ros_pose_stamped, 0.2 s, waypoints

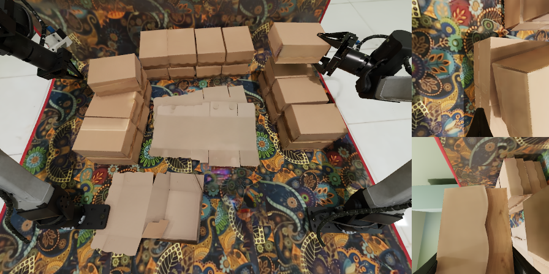R 481 -330 234, 61 79 -1, -3 1 -100, 65. L 410 421 175, 28 -30 -91, 1 -95 32, 0. Camera -33 1 617, 45 1 -89, 1 -100 -1
right_pose: {position: {x: 0.4812, y: -0.3296, z: 0.2340}, orientation: {x: -0.670, y: 0.239, z: -0.216, w: 0.669}}
right_gripper: {position: 0.0648}
left_pose: {position: {x: 0.4100, y: 0.4213, z: 0.1747}, orientation: {x: 0.977, y: 0.027, z: 0.137, w: 0.159}}
left_gripper: {position: 0.0000}

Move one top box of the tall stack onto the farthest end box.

right_pose: {position: {x: 0.5100, y: -0.3973, z: 0.1740}, orientation: {x: -0.678, y: 0.221, z: -0.206, w: 0.670}}
right_gripper: {position: 0.0620}
left_pose: {position: {x: 0.4092, y: 0.4204, z: 0.1743}, orientation: {x: 0.978, y: 0.029, z: 0.137, w: 0.154}}
